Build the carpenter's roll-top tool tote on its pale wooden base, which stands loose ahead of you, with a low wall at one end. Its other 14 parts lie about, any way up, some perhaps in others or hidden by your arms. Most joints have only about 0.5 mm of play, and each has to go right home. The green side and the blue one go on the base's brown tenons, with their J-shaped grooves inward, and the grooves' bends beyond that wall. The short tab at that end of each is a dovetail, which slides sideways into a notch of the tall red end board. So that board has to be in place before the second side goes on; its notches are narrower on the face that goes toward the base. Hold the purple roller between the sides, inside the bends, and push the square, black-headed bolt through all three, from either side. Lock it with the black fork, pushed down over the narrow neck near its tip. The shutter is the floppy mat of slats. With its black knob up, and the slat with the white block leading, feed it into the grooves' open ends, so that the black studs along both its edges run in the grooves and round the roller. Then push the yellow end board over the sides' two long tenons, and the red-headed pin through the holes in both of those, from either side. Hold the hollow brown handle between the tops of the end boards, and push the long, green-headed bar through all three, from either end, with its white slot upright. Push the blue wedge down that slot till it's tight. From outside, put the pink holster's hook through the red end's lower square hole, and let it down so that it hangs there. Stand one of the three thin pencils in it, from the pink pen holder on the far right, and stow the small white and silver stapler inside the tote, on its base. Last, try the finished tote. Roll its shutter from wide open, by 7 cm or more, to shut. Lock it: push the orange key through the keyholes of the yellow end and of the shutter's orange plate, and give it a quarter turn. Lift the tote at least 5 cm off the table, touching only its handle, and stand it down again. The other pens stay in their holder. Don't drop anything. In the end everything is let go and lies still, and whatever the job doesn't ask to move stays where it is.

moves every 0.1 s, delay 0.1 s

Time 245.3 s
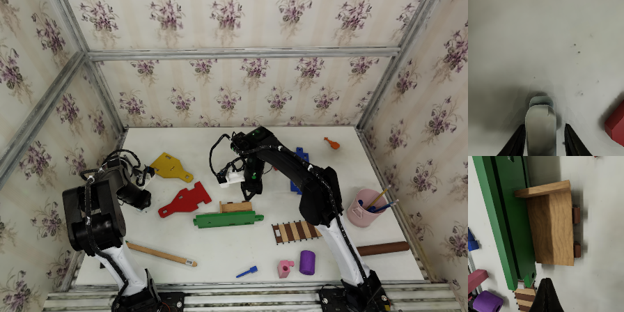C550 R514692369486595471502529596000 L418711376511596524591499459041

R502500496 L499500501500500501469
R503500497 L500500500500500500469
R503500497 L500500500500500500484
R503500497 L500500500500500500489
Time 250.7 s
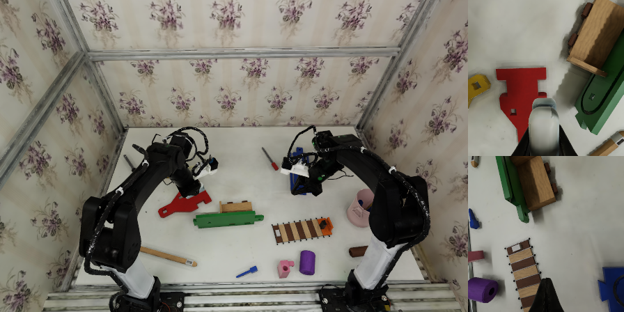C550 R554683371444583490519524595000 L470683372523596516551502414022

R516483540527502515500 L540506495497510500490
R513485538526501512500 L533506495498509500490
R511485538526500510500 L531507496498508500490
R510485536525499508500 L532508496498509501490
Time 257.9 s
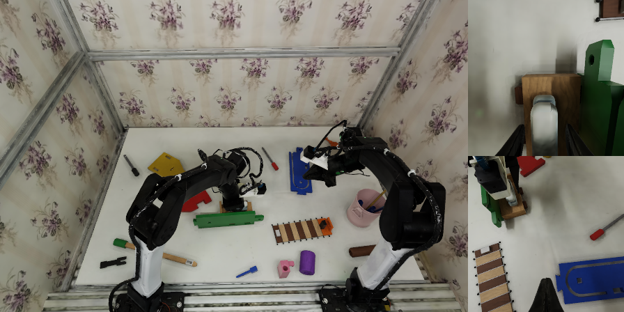C550 R564678382430570513520502598000 L507702368526597502510499401043

L498472501
L497470502501499498500
R491502495500499499533 L492468505501498498500
R481505491500497499533 L487466506501497497500
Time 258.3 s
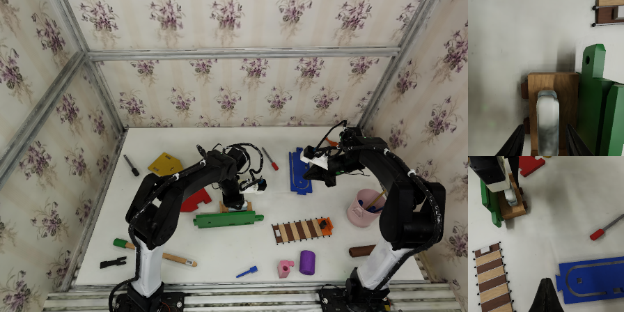C550 R564678382430570513520502598005 L507698369526597501511498401043

R469505485500494498522 L480464507502496497511
R462505479499492497500 L475464506502496496511
R463501480500493497500 L474464505502497496506
R465499481502494497500 L470467504502497495500
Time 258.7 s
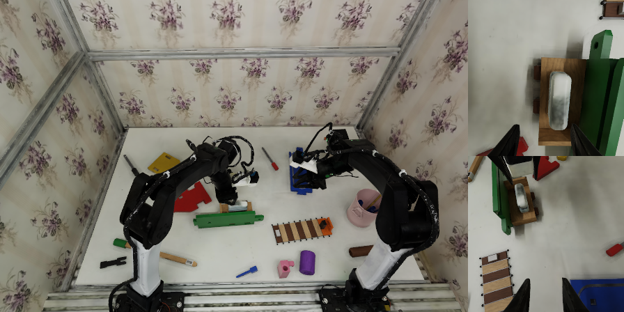C550 R551680377429570504509505599032 L498693372528596502518497402053

R466499482502496496500 L465469502502497495500
R465500482502497496500 L461471501503496495500
R477500488502499496500 L473477497502498497500
R478501489502501497500 L473482494501499497500
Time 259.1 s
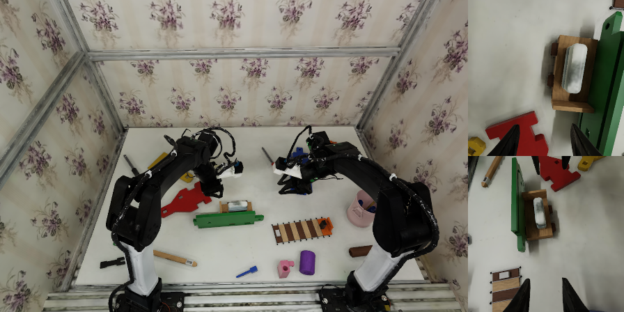C550 R538679370430571497500505600032 L486687376531595505525497403053

R475501489503501497500 L470485493501499496500
R468501486503500498500 L463485492501498496500
R475500489503500498500 L470484495502498497500
R476501491503501499500 L473483494503498496500
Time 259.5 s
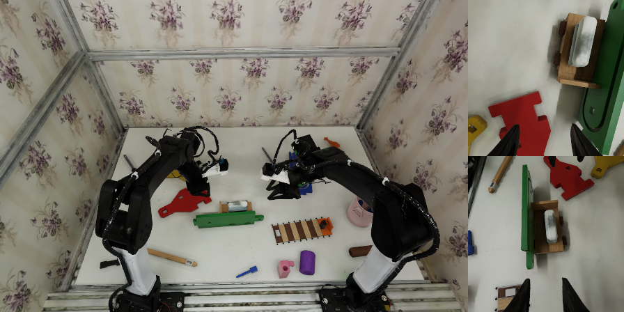C550 R528680365430571493496505600032 L475686376533594506530496405053

R474502491503502499500 L471487492503498496500
R467504488504501499500 L465488489503498495500
R474502491504501499500 L472487493503498497500
R475504493504502499500 L474488493504499496500
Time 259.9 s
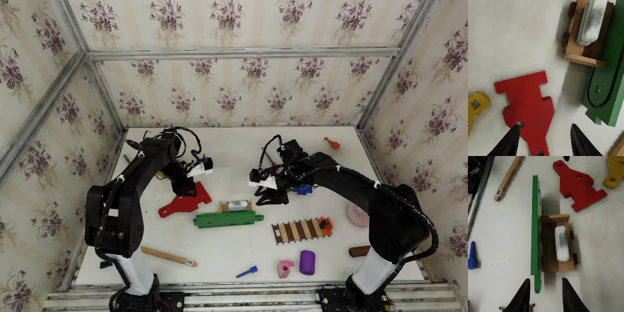C550 R520681361430571491493505600032 L465686375535593509535495406053

R474506495504503499500 L472491491504498496500
R469510493503502499500 L466493488504497495500
R468514492 L460495489505495495500
R473518495502502499500 L462496490507496495500
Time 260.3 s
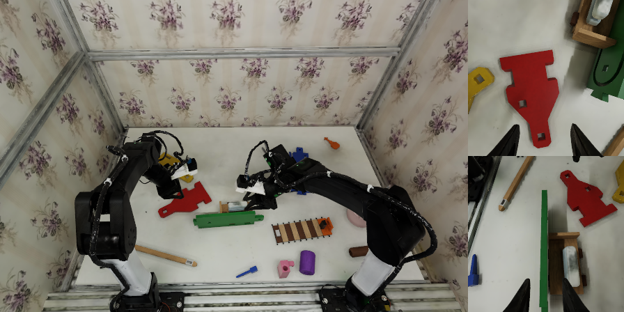C550 R509682356430570490490504599032 L452687373538592512542494409053

R478519499502503499500 L465499489507496495500
R483520502503504499500 L471504489508496496500
R487521503503504499500 L478507491509496496500
R491520504503504499500 L486508493509497497500
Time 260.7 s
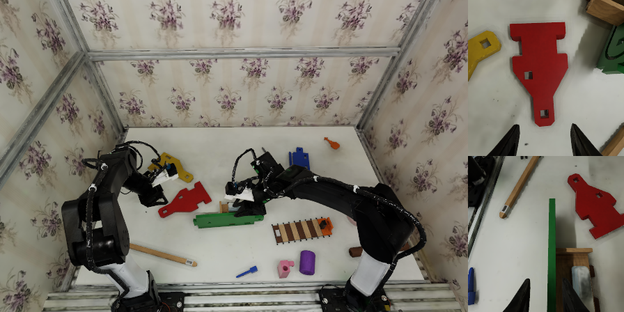C550 R502687354430570489489505599032 L439692368541590518549494413053

R493517505503504499500 L489504497509498497500
R496512506503503499500 L496502502509499498500
R498508506503503499500 L502501505508500499500
R500507505503503499500 L507500505507501499500
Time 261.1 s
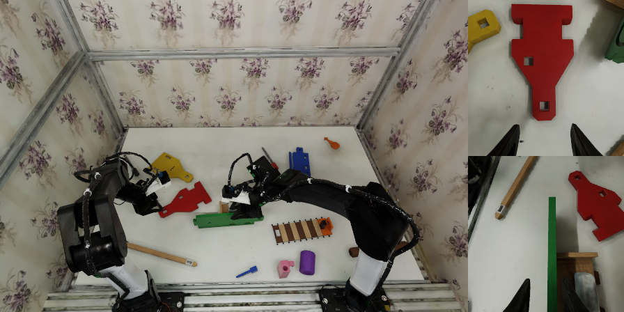C550 R501689354430570489490505599032 L436696366542588521552495415053

R500506505503503499500 L507499504506501500500
R500506505503503499500 L507498504505500500500
R501506504503503499500 L507498503504500499500
R501506503502502499500 L508498503504500499500
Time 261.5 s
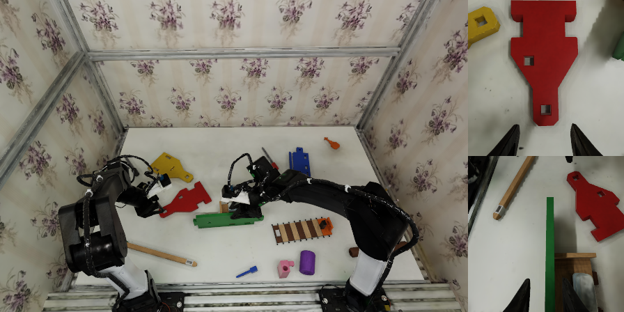C550 R501690355430570491491504600032 L437700367542587524553498415053

R501504502 L508498503503500499500
R499500501 L508496502
L507494502
L506493501
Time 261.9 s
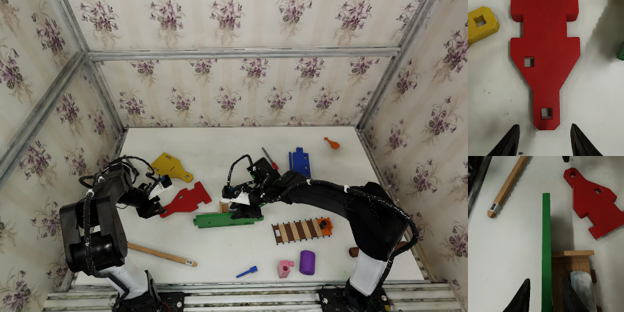C550 R501691355430571493492502600032 L437701368542587525553499415053

L506493500
L506493500
L506493500
L506494500
L504494500
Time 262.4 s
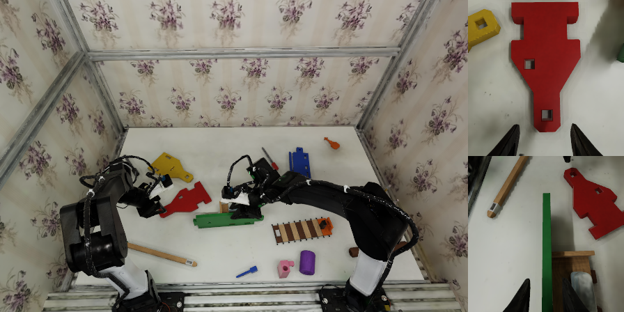C550 R501691355430571493492502600032 L438700368543587526552500415053

L502496499
L501498499
hold
hold
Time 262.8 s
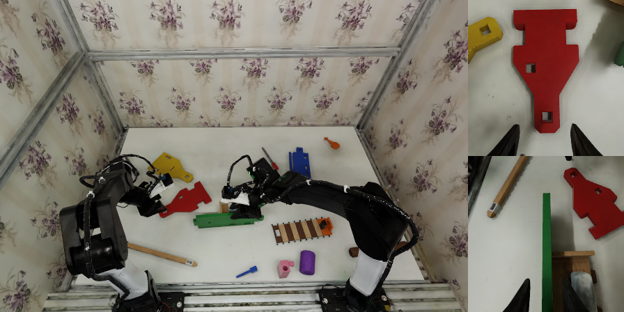C550 R501691355430571493492502600032 L438699368543586527553501415053

hold
L503510500
L506519501
L508525502
L506526507
L504526510
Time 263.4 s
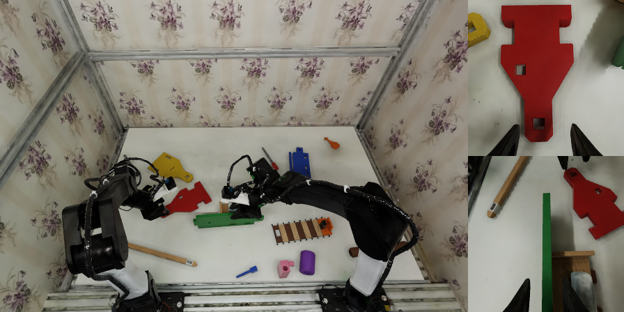C550 R501691355430571493492502600032 L442704367544586525552499414053

L502526511
L501522510
L500519510
L499514508
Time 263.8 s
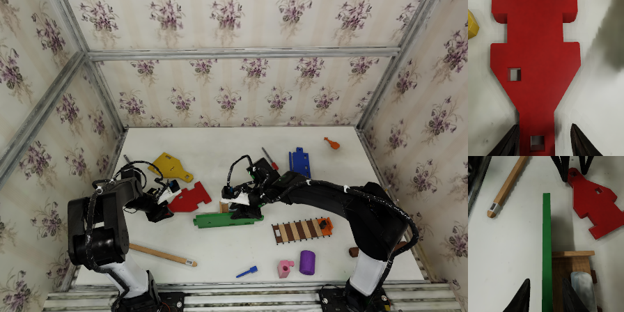C550 R501691355430571493492502600032 L443709368544586526552499415053

L498511506
L498509504
L498508502
L498508501
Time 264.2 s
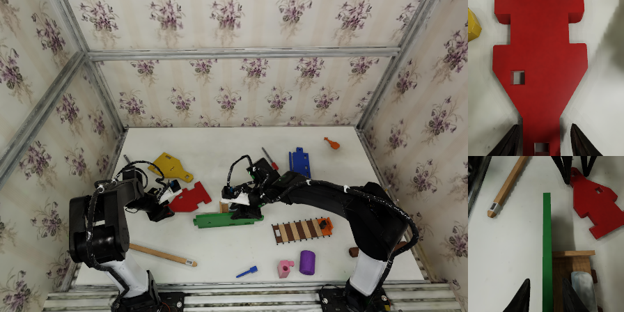C550 R501691355430571493492502600032 L443710369544586527552500415053

L498507500
L498505501
L498502501
L498501500500499501472
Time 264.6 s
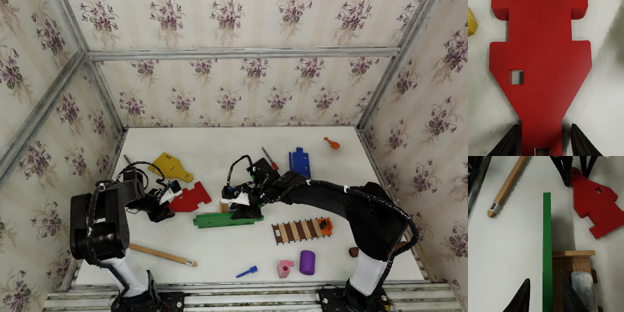C550 R501691355430571493492502600032 L443712370544586526552500415053

L499500500499500501472
L499500500499500501485
L499500499499500501488
L499500499499500501488
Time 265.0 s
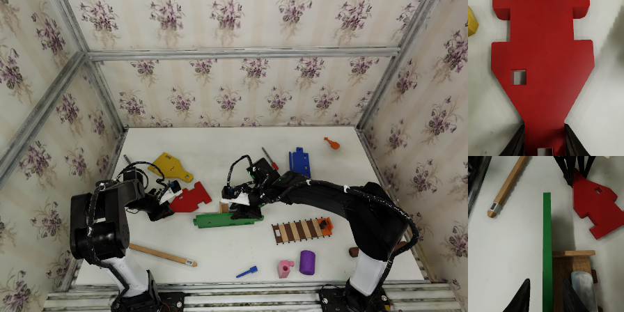C550 R501691355430571493492502600032 L443712370544586527553500415038

L499500499499500501488
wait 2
L499493501
L499485501
L499478500
L499472500
L500474500
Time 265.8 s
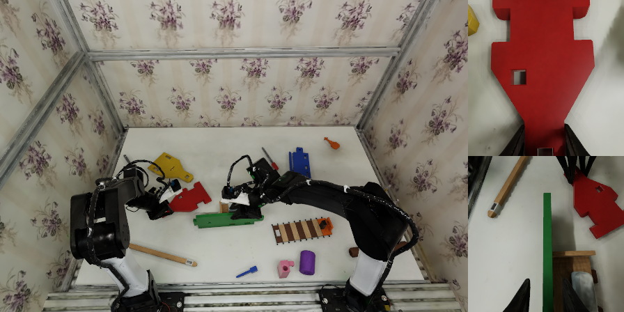C550 R501691355430571493492502600032 L442710369541588523553498415038

L502478503504500498490
L502484504505500497490
L502486504505500497490
L502486505505500497490
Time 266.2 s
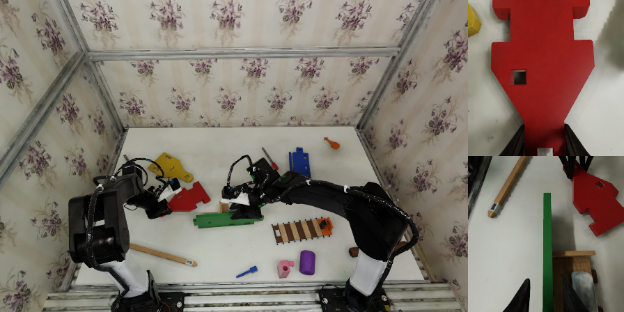C550 R501691355430571493492502600032 L442708368541589523553497415038

L502486506505500497490
L503487506505500497490
L504490505504500497490
L504494504503500497490
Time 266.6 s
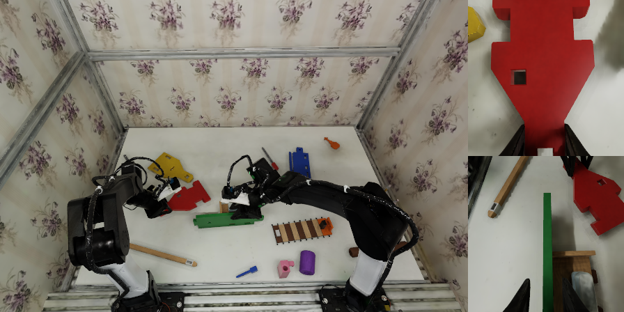C550 R501691355430571493492502600032 L442706369541588524553499415038

L503497503502500498490
L501499503
L500499503
L500499502
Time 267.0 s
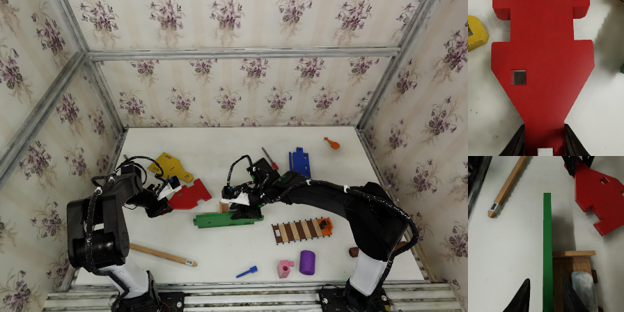C550 R501691355430571493492502600032 L443704369543587525552499415038

L499500502
hold
hold
hold
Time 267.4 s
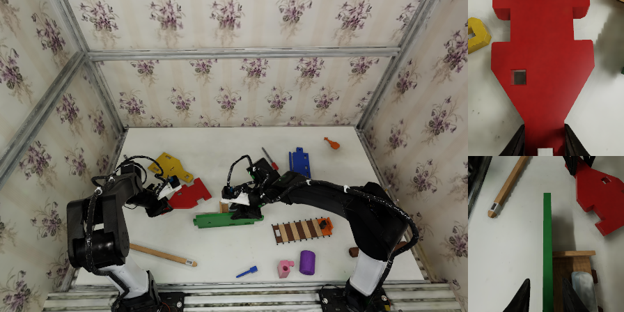C550 R501691355430571493492502600032 L443704370543586526552499415038

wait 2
R496503501 L500492500499499500490
R492506501501501500500 L501484500497497499490
R489508500 L507476498492492497490
R487511501 L513474494487487496490
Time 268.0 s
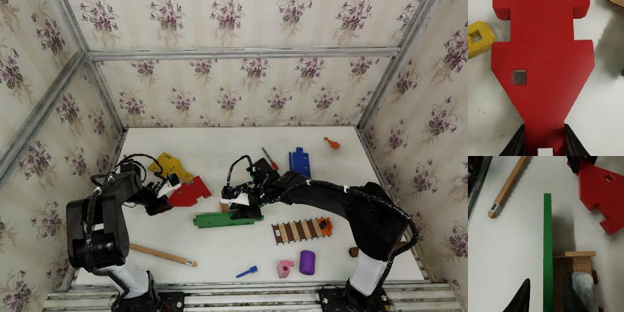C550 R500691355430571492492502600032 L443702371543586527554499416038

R488515502 L519476489482484494490
R489518504 L522480486478482493490
R489519505 L521483485476481493490
R489518505 L520484485475480493490
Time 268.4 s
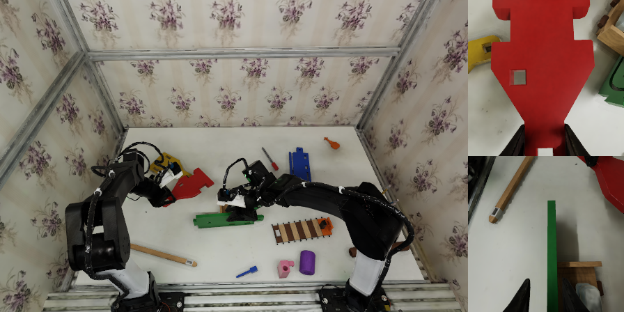C550 R497692353429570492491502600032 L448693372545586523565487425038

R492515506 L519486485475479493490
R494511507502502499500 L519488485474479493490
R497509507502502499500 L518490486473479493490
R497509507502502499500 L519490487473480493490
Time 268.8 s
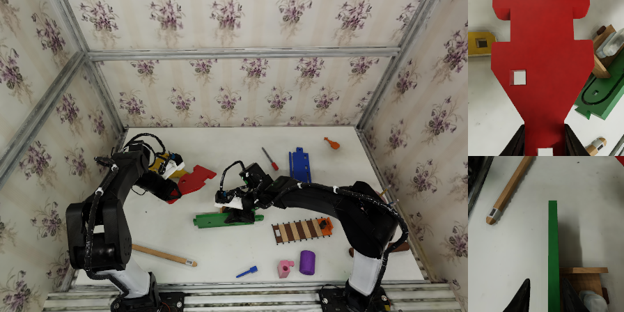C550 R495694353429570491490503600032 L454685371547587517576470442038

R498509506502502498500 L518492488473480493490
R498510506501502498500 L518493488473480493490
R499509505501502498468 L517494488473480493490
R499505503501501499468 L516493489473480493490
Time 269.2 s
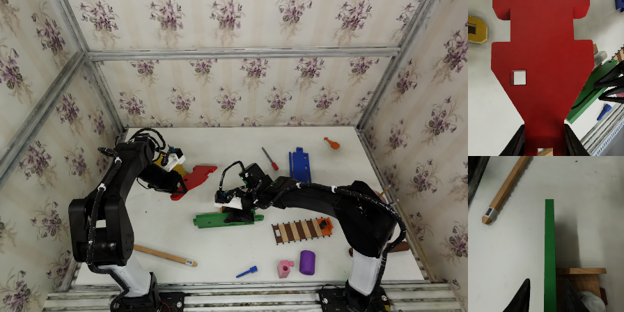C550 R495696354430571493492502600014 L460679370551586508583454468038

R499501502501501500487 L515494489473480493490
R499500500500500500490 L514493490474480493490
R500503499500500499490 L514494490474480493490
R502505498499500498490 L513494491474481493490
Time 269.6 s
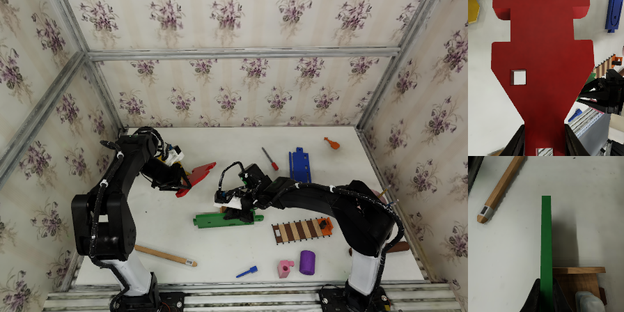C550 R495697355430571494492501600011 L464675370556583504583444494038

R503507498 L513495492473481493490
R504509497498501497490 L512495492473481493490
R505511496498501496490 L511495492473481493490
R506513496497501495490 L509495492473481493490
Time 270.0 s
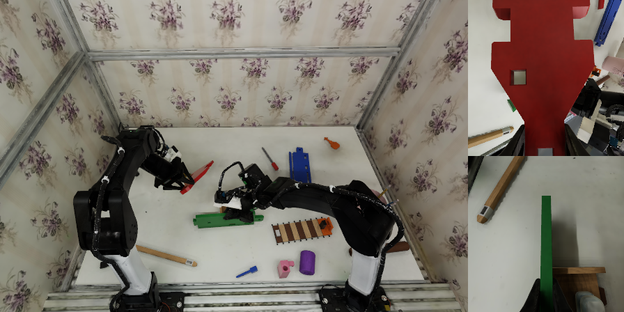C550 R495697355430571494492501600011 L466671370562579500578439518038

R507512496497501495490 L508496493474481493490
R507512496497501496490 L506496494474481493490
R507512496497501496490 L505497494473481493490
R507512496497500495490 L505497495473481493490
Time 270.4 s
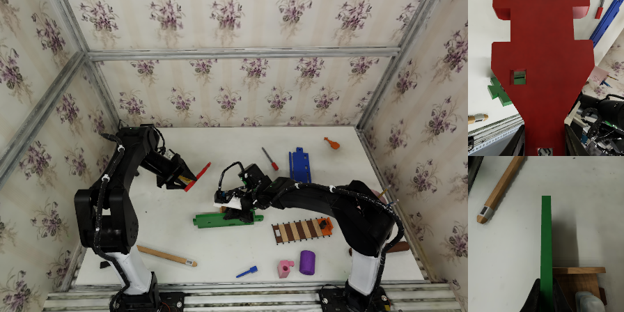C550 R495697355430571494492501600011 L469668369568574497567440542038

R507512496497501496490 L503498496473480493490
R507513496497501495490 L501498497473480493490
R507512496497500496490 L500499497473480493490
R506512496498500496490 L499500498473480492490
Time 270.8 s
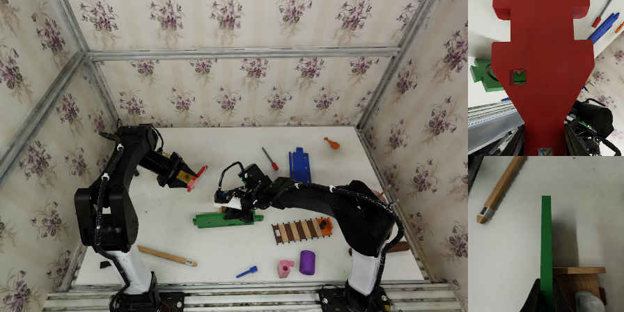C550 R495697355430571494492501600011 L470665370574567497551447567038

R506512496498500496490 L499501497473480492490
R506512496498500496490 L498502497473480492490
R506512496497500496490 L497505496472480492490
R506512495497500496490 L496507496472480492490
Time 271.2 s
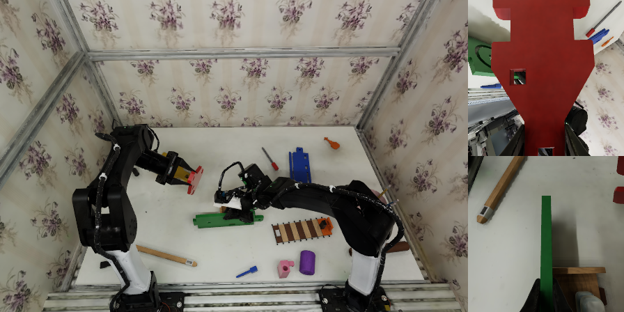C550 R495697355430571494492501600011 L470662371579561500533458585038

R506512495498500496490 L495508497473480492490
R506512496498500496490 L495508498474481492490
R506512496498500496490 L495509497475481492490
R506512495497500496490 L494510497476481493490
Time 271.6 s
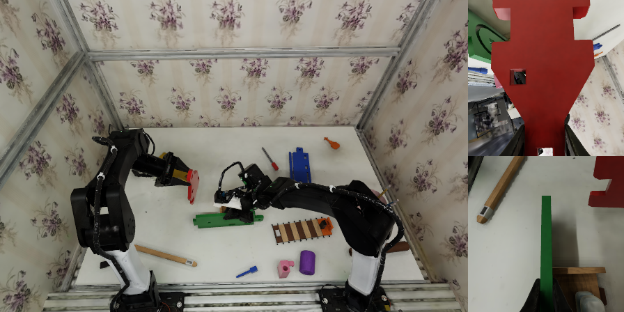C550 R495697355430571494492501600011 L468664371583556503515473595038

R506512495497500496490 L494513496478483493490
R506511495497500496490 L495512495481484494490
R506512496498500496490 L499513494486489495490
R506512496498500496490 L502513493489492497490
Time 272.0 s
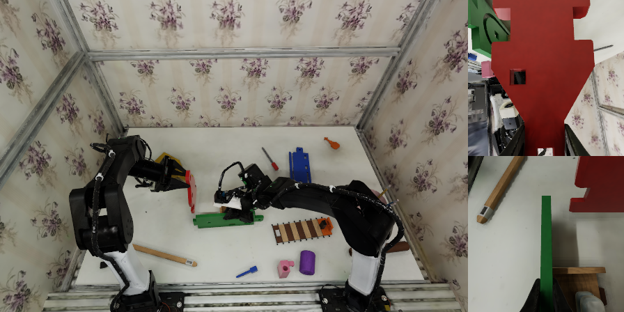C550 R495697355430571494492501600011 L466668371585552507497492600038

R506512496497500496490 L503512493492495498490
R506512495497500496490 L503509494494497498490
R506512495497500496490 L503508493495499498490
R506512496498500496490 L504509492495499499490
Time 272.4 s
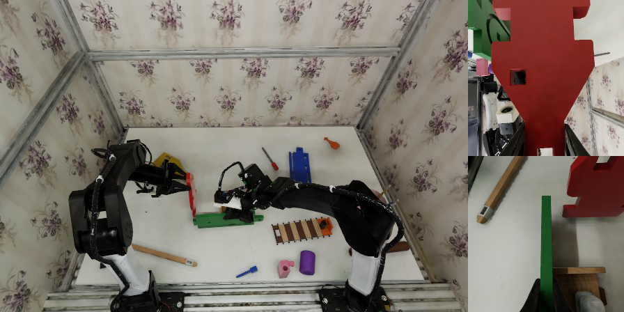C550 R495697355430571494492501600011 L467670371586551509493494600038

R506512496498500496490 L504511491495500499490
R506512496498500496490 L504512490495500499490
R506512495497500496490 L504510491496500499490
R506512495497500496490 L504508491495500499490
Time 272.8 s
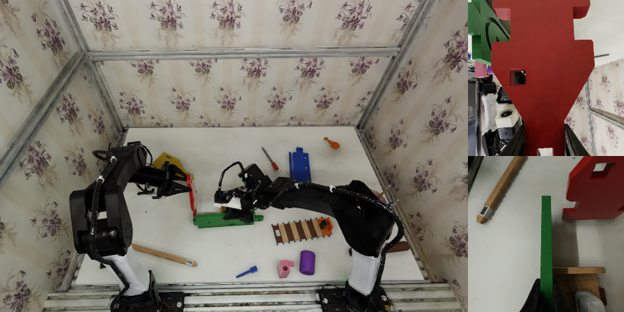C550 R495697355430571494492501600011 L467673371586551510492495600038

R506512496497500496490 L504505491495500499490
R506512495498500496490 L504503491496500499490
R506512496498500496490 L504503491496501499490
R506512496498500496490 L504503491495501499490
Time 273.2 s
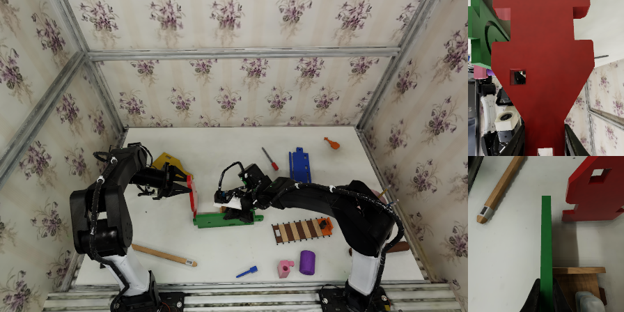C550 R495697355430571494492501600011 L467673371586551510491495599038

R506512495497500496490 L504503491495501499490
R506511495497500496490 L503504491495501499490
R506512495497500496490 L502503492495500499490
R506512496498500496490 L501501494497500500490
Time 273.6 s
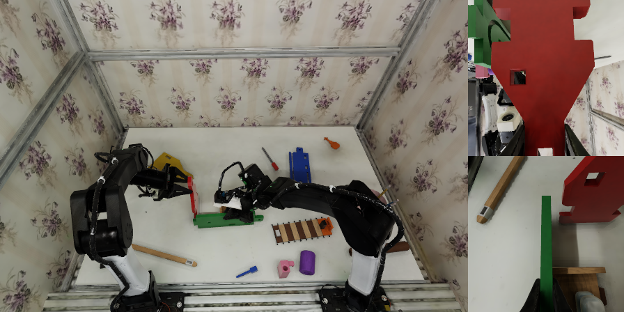C550 R495697355430571494492501600011 L468674370586551509492497600038

R506512496498500496490 L501500497
R506512496498500496490
R506511496497500496490
R506512495497500496490
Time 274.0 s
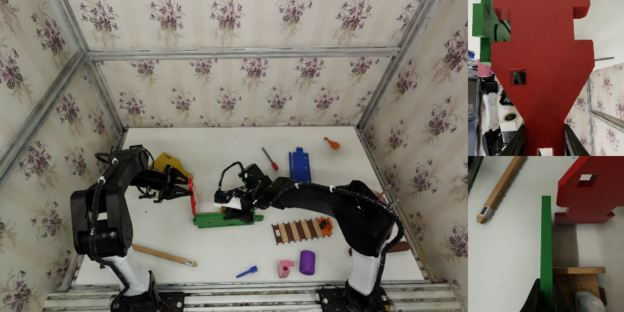C550 R495697355430571494492501600011 L468674369586550508492499600038

R506512495497500496490
R506512496498500496490
R506512496498500496490 L498503499499500500490
R506512496498500496490 L496505498
R506512495497500496490 L496506497
R506512495497500496490 L497505498
R506512496497500496490 L497504500
